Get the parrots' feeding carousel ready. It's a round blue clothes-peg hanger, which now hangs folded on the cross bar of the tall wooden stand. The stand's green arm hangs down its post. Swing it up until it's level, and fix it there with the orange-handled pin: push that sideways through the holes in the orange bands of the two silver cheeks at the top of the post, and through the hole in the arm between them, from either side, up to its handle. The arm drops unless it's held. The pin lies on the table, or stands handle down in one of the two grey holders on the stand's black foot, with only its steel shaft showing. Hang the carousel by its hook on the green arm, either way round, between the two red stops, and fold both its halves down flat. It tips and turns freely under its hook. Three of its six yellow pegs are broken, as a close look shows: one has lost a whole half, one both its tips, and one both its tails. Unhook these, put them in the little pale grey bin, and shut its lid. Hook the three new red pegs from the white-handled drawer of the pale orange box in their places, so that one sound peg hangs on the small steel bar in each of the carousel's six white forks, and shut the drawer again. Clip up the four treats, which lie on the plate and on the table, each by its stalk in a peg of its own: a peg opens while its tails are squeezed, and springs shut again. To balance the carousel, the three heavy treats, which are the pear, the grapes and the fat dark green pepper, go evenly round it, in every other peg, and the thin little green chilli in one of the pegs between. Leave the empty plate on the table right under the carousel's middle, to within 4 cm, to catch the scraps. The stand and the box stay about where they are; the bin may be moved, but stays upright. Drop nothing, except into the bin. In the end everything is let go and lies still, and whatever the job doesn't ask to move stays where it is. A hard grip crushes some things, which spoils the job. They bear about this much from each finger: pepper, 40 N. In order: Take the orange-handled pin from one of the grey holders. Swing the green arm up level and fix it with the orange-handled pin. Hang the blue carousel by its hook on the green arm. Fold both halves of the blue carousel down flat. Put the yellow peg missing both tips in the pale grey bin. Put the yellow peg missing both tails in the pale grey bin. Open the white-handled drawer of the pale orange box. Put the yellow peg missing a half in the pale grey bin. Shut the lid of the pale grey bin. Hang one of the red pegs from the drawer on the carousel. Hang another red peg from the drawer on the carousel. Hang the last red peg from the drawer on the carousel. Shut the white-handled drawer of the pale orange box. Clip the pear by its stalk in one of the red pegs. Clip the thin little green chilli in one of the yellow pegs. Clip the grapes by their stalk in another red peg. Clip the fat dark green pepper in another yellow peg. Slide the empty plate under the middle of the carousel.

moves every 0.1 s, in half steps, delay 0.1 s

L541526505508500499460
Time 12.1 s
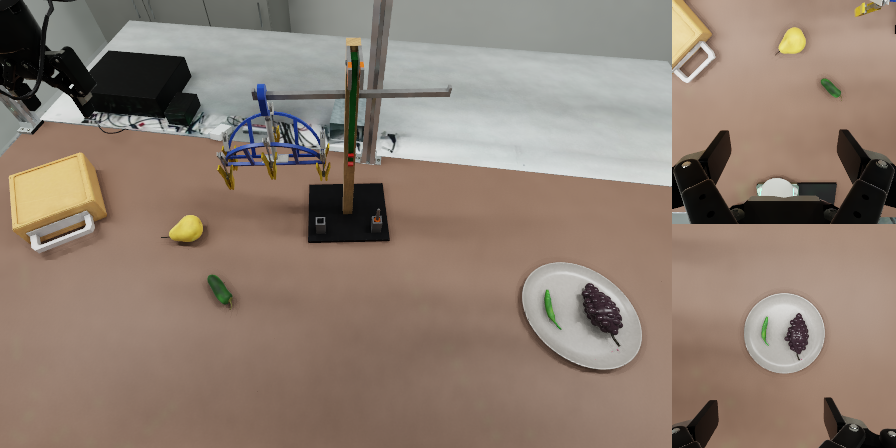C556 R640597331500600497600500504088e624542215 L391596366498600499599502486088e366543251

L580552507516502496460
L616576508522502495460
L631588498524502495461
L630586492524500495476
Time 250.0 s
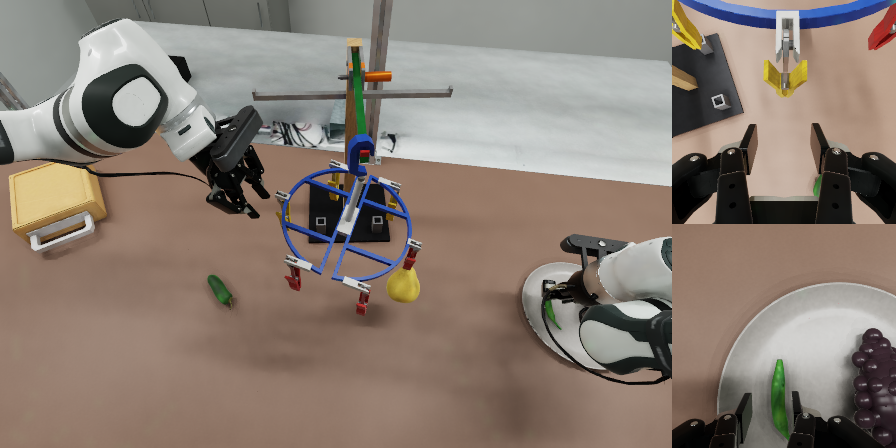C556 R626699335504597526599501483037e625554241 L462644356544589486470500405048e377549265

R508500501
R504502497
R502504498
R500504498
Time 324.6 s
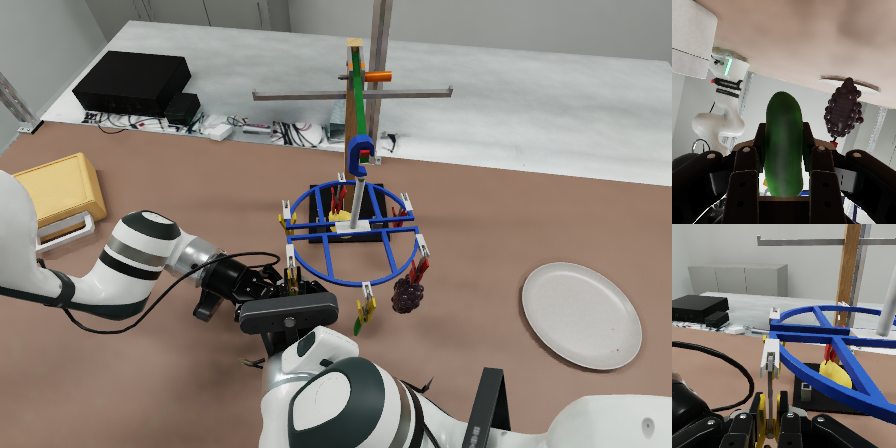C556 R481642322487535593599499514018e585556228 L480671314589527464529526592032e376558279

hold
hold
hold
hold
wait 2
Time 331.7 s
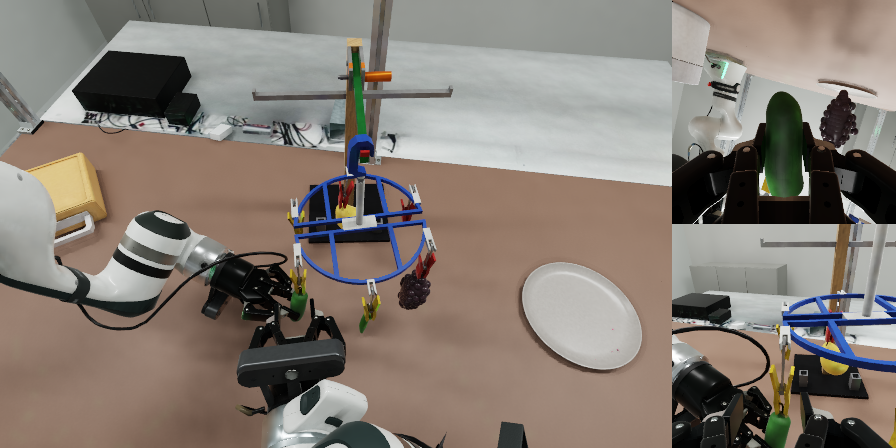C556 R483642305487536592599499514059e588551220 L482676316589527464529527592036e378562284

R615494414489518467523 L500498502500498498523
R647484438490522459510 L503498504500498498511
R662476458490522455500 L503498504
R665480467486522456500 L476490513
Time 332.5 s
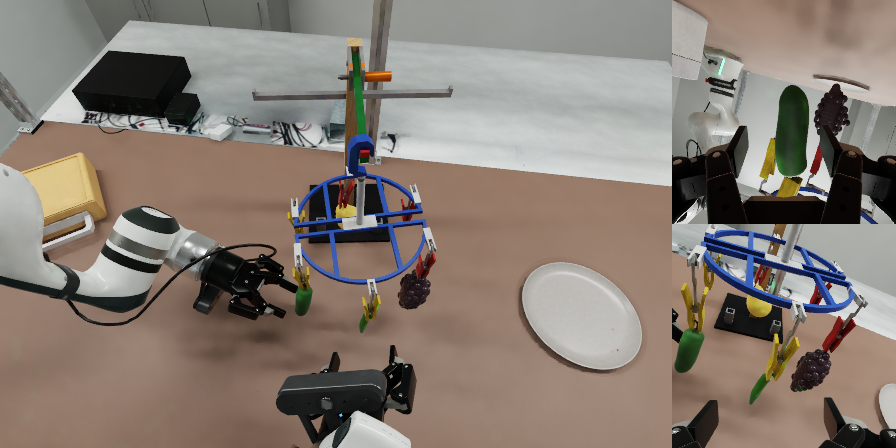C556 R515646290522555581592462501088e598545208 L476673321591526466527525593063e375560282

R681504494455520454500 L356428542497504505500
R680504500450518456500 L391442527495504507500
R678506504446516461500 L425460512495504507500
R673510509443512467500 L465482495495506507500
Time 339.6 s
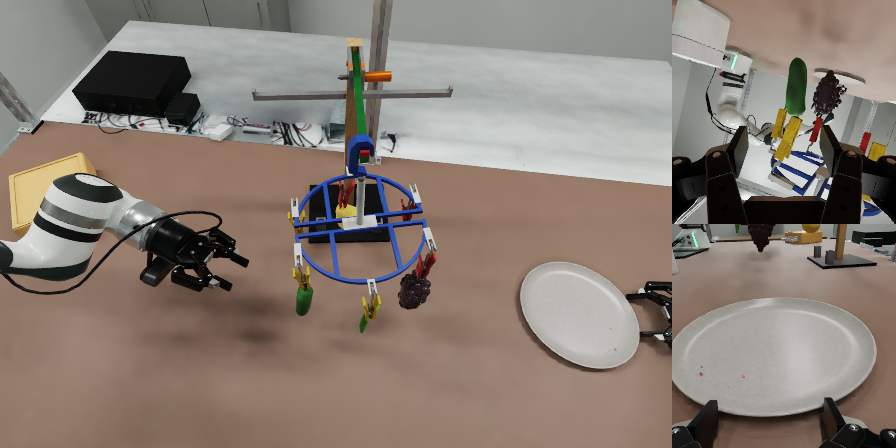C556 R669708328409541509510501599088e678600251 L453661328589527464529527592063e366554276

R409504498
R399500498
R393500500503496495500
R391500501503496495500
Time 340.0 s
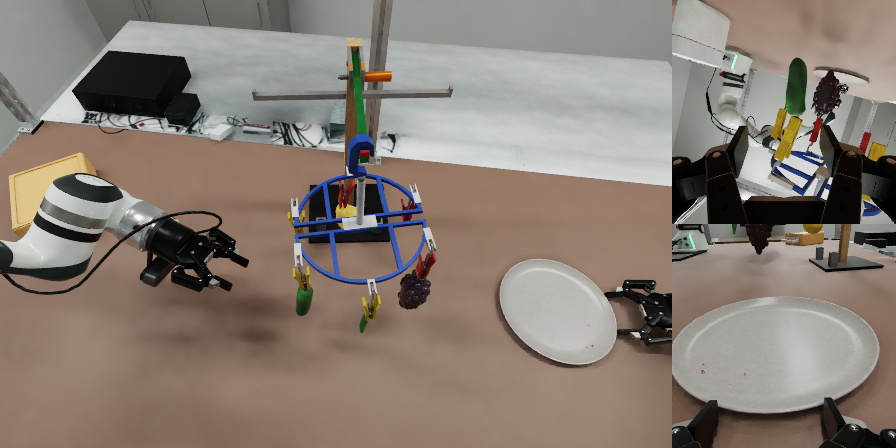C556 R656709329409541508510502599088e675595251 L453661328589527464529527592063e366554276

R393500500503496495500e472458502
R395500500e478462499
R397500500
R401500499
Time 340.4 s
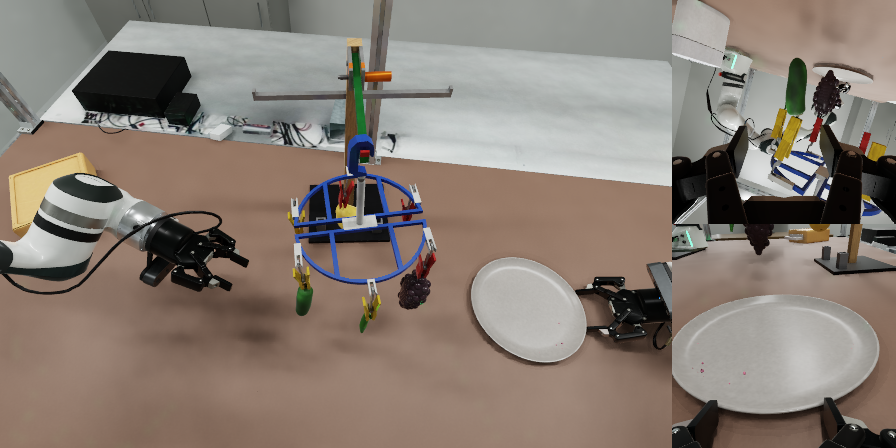C556 R639709331410542507508502600088e671590253 L453661328589527464529527592063e366554276

R403498501
R404500503
R402500505
R400500506
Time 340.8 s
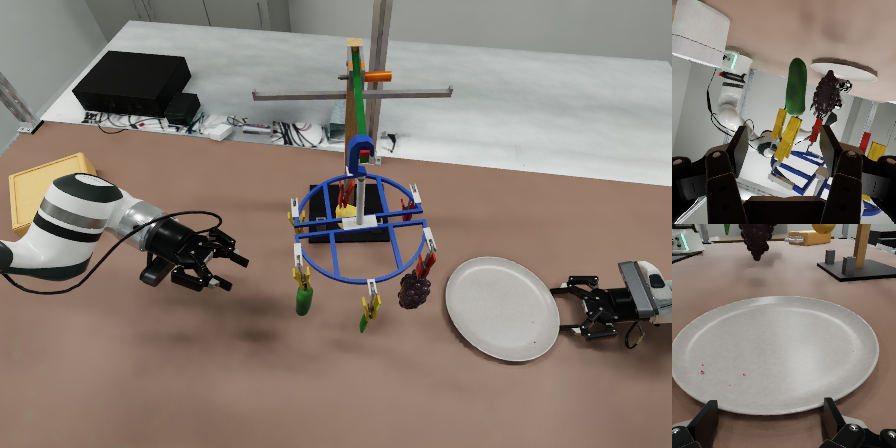C556 R624709331409542507509502600088e668587253 L453661328589527464529527592063e366554276

R398500508e475486509
R400502508e477490509
R400500510
R402500509
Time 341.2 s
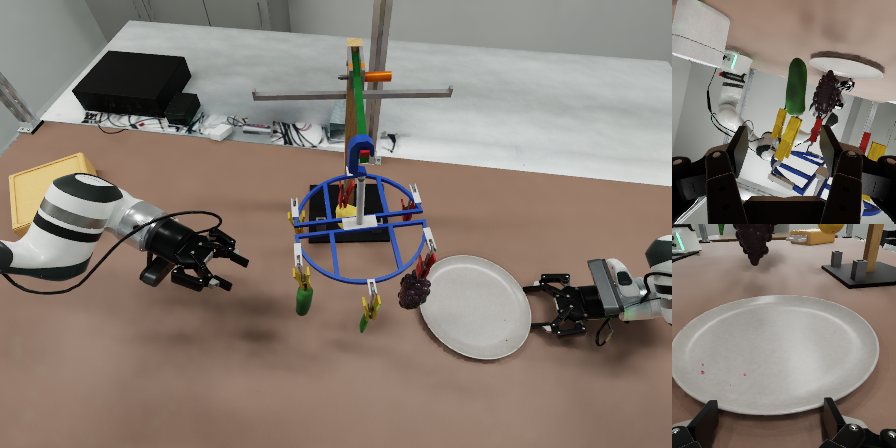C556 R608709332410542507508502600088e664585255 L453661328589527464529527592063e366554276

R402502509
R401502512
R399502512
R399502514e474506520
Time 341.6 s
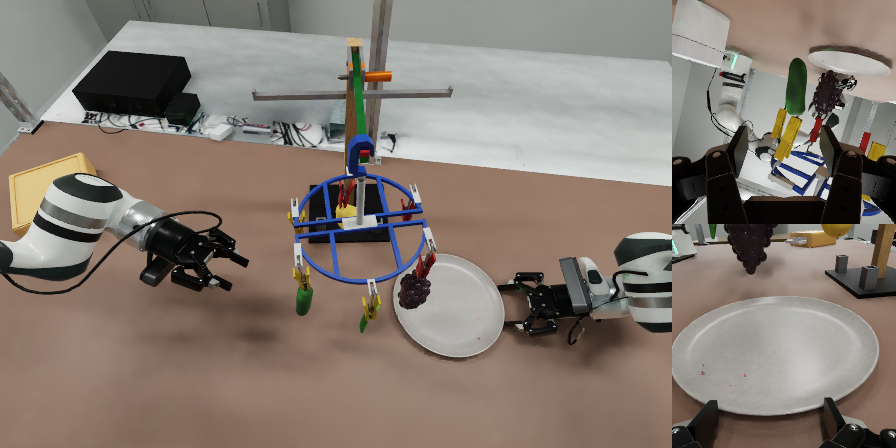C556 R593708333410542507509503600088e660584257 L453661328589527464529527592063e366554276

R399502514e476510519
R399502516
R399506518
R398510520
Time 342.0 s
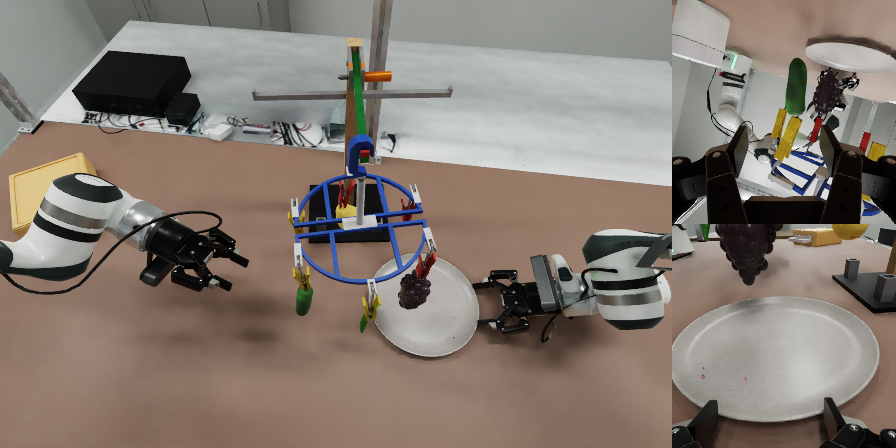C556 R578707333410544506508501600088e656584259 L453661328589527464529527592063e366554276

R394512523
R392512525
R393514527
R399514530503504504500e476548534
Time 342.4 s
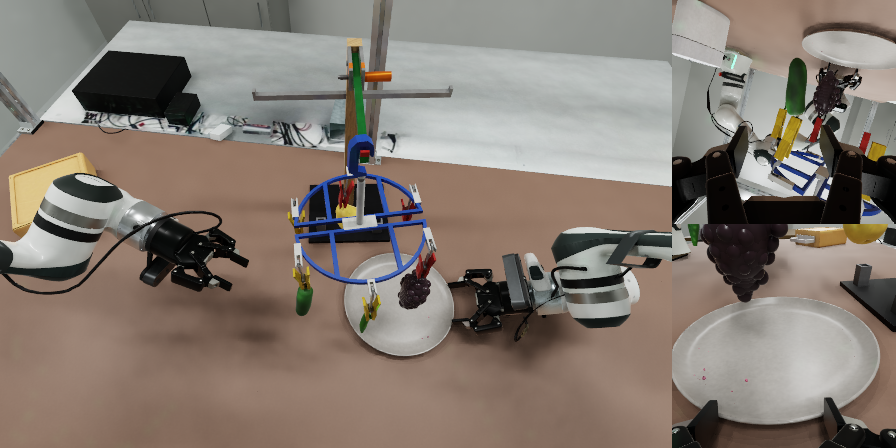C556 R563707333411544506507501600088e651585262 L453661328589527464529527592063e366554276

R406512533503504506500e478552533
R418512535503504506500
R428512536501504506500
R438512537501506506500
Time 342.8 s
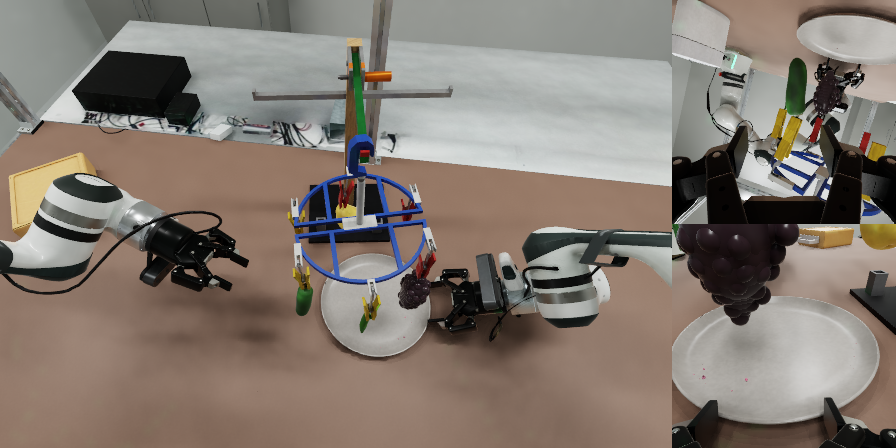C556 R550707334411545506506500600088e647587265 L453661328589527464529527592063e366554276

R442512536501506506500
R446512536501506506500
R446512534501504504500
R460512532501504504500
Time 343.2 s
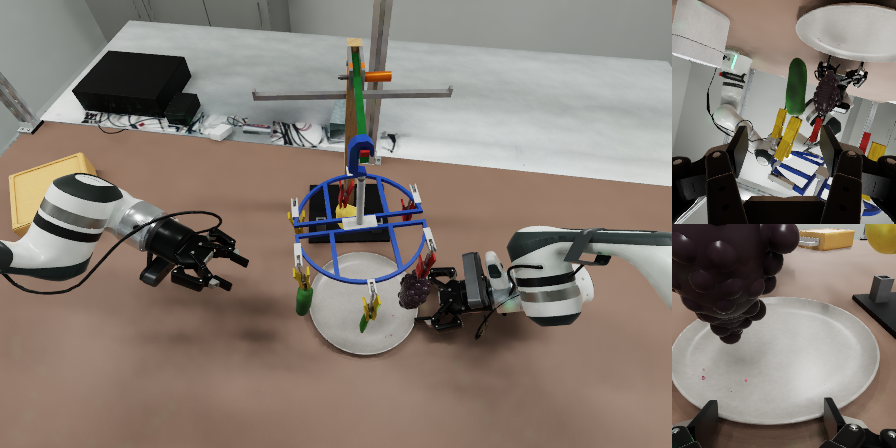C556 R543707335410544506507500600088e644589267 L453661328589527464529527592063e366554276

R470512530501504504500e496538517
R480512529501506504500e502536514
R488512528501506504500
R492512527501504506500
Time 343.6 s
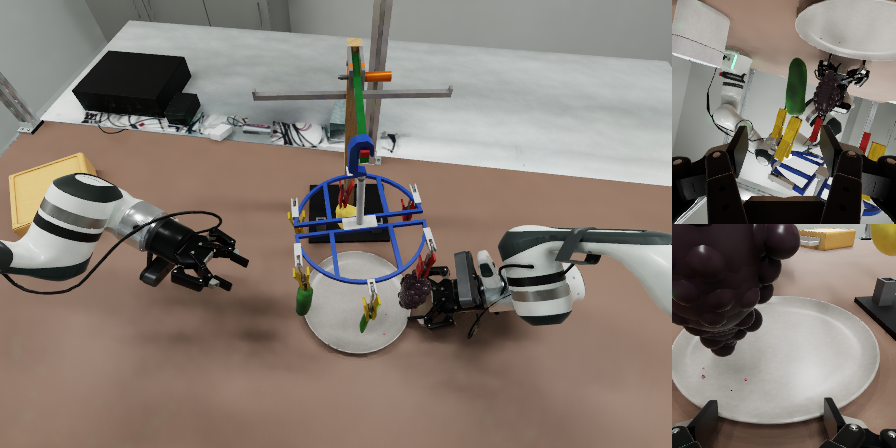C556 R539707335411545506507500600088e642591268 L453661328589527464529527592063e366554276

R492510527499504506500
R493510525501504506500
R494508517
R495504509
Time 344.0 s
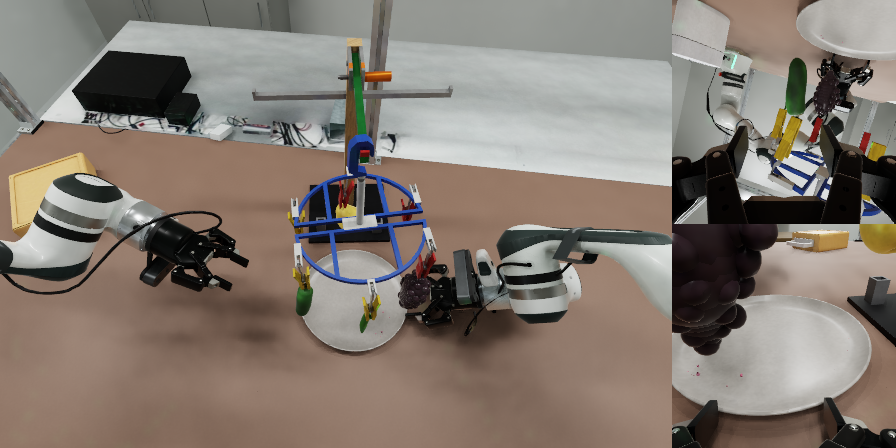C556 R539708338410543508509501600088e643593269 L453661328589527464529527592063e366554276

hold
R499496496
R501496494
R503496494
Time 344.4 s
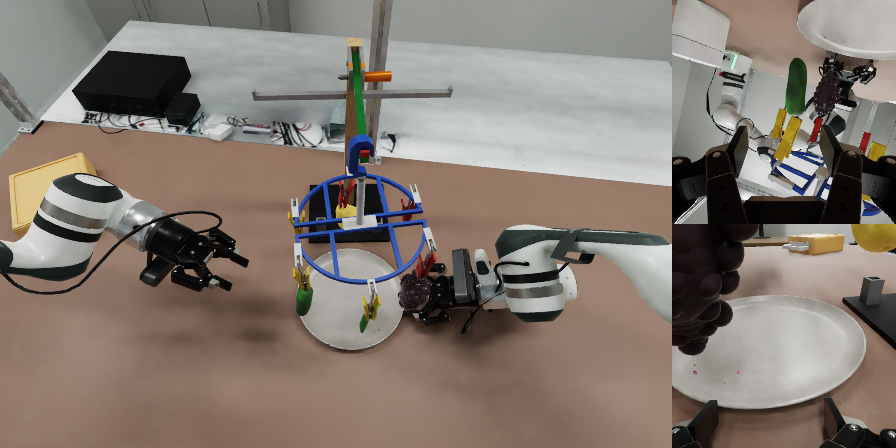C556 R538709339409541509510501599088e643596270 L453661328589527464529527592063e366554276

R503498494
R505498493
R505498493
R505498493
R505498493
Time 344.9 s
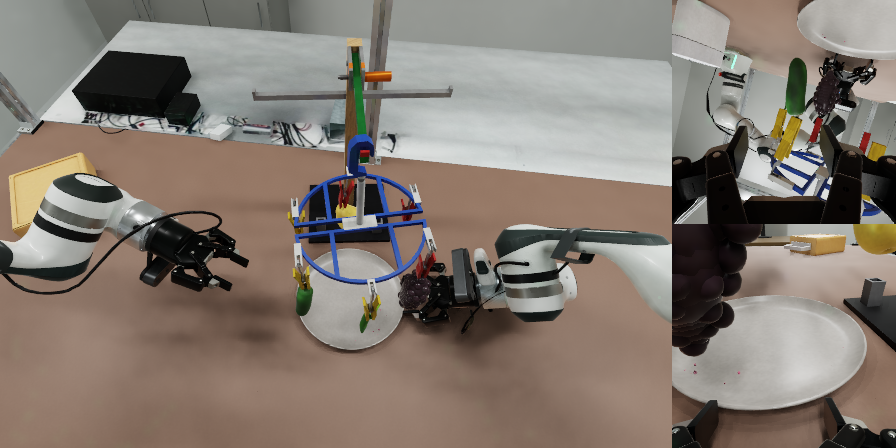C556 R538709339409542509509500600088e643596269 L453661328589527464529527592063e366554276

R503498494
R503498494
R503498494
R501498496
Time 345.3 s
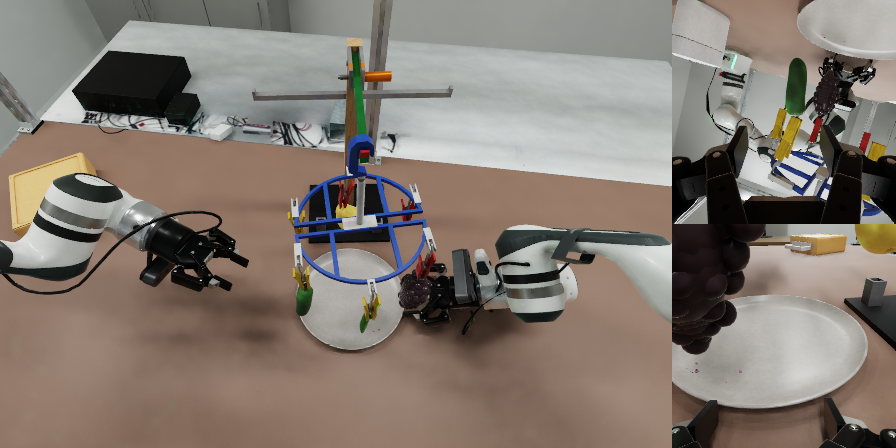C556 R538709339409542508509500600088e643595269 L453661328589527464529527592063e366554276

hold
hold
hold
hold
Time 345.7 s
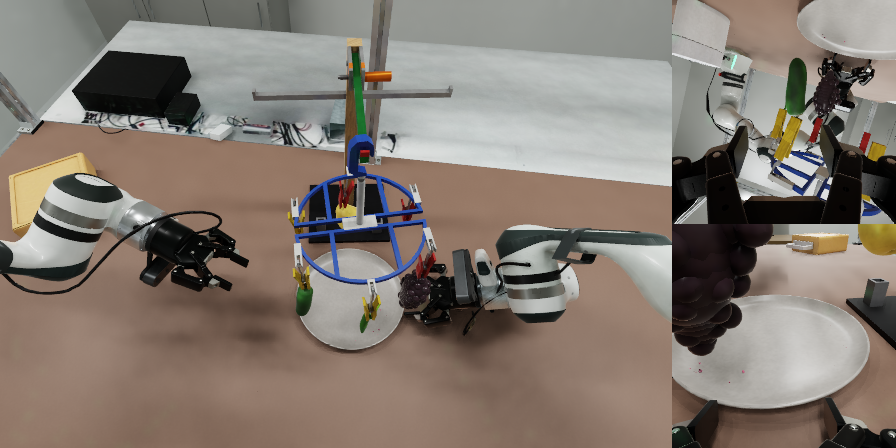C556 R538708338410542508509500600088e644594269 L453661328589527464529527592063e366554276

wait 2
R538494499
R576484496
R612474491
R629462484
